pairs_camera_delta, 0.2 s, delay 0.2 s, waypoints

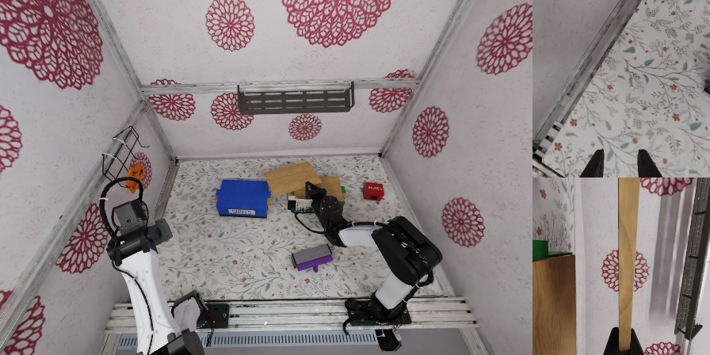R 170 30 896, -26 -68 68, -7 -69 -72, 6. L -356 181 719, -26 14 96, 86 -41 30, 29. Camera 888, -3 -63 -77

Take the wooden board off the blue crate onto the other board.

R: position x=+28 y=-18 z=-21 rotation rx=+3.7 ry=-7.5 rz=-5.0 grip=-6 | L: position x=+1 y=+1 z=+0 rotation rx=-0.3 ry=+0.0 rz=+0.0 grip=-1
